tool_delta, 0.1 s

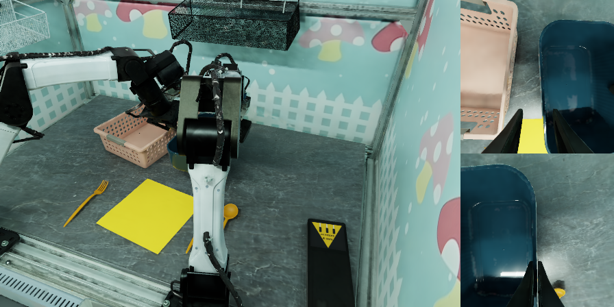R 2 538 778, 5 93 37, 92 10 -39, 4. L -162 512 824, 28 90 34, 89 -11 -44, 45. Camera 656, 0 59 81, 100 0 0

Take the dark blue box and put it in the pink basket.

R502503505499500504496 L514508513499507497501
